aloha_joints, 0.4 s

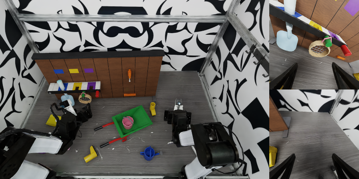R joints 6 91 18 44 17 1, 365 -317 66, 87 -21 -46, -17 -98 12, 95. L joints -24 84 15 53 -20 -34, 354 216 111, 96 -3 -28, 10 -88 46, 92. Camera -127 -58 870, 63 -2 -78, 0 -100 2
[-0.415, 1.470, 0.269, 0.922, -0.355, -0.601, 0.96, 0.110, 1.582, 0.321, 0.769, 0.302, 0.023, 1.00]

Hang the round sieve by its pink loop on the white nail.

[-0.405, 1.498, 0.282, 0.987, -0.307, -0.589, 0.96, 0.110, 1.582, 0.321, 0.769, 0.302, 0.023, 1.00]
